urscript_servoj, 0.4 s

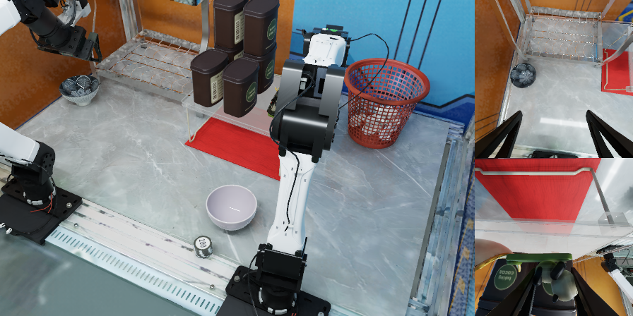R joints 10 106 94 -64 -38 106, 376 -137 179, 9 63 -77, -100 5 -7, 50. L joints 7 60 71 -65 1 1, 259 335 252, 58 6 -81, 10 -100 -1, 94. Camera -437 -434 807, 66 32 -68, 44 -90 0
servoj([0.1666, 1.8498, 1.6367, -1.1108, -0.6645, 1.8483]) # right
rq_move(122) # right
servoj([0.1221, 1.0536, 1.2314, -1.1320, 0.0112, 0.0136]) # left
rq_move(4) # left

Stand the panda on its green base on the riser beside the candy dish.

servoj([0.1730, 1.8501, 1.5778, -1.1096, -0.6905, 1.8609]) # right
rq_move(235) # right
